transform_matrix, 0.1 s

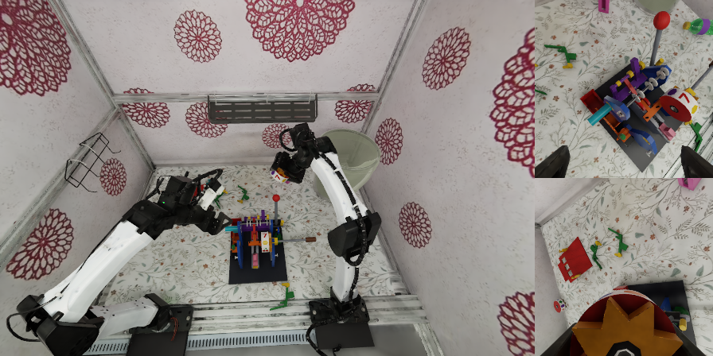R 414 -122 294, 35 42 -84, -22 -83 -51, 71. L 253 95 275, 39 -55 -74, -66 -73 19, 90. Camera -116 -46 884, 65 -3 -76, -4 -100 0
right matrix: 0.911 -0.218 0.352 0.414 -0.362 -0.831 0.423 -0.122 0.200 -0.512 -0.835 0.294; gripper: 0.071
left matrix: 0.640 -0.660 0.393 0.253 -0.416 -0.728 -0.545 0.095 0.646 0.185 -0.740 0.275; gripper: 0.090

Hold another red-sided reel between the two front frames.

right matrix: 0.933 -0.192 0.304 0.366 -0.343 -0.731 0.590 -0.117 0.109 -0.655 -0.748 0.329; gripper: 0.031
left matrix: 0.500 -0.782 0.371 0.258 -0.436 -0.598 -0.672 0.048 0.748 0.174 -0.641 0.292; gripper: 0.091
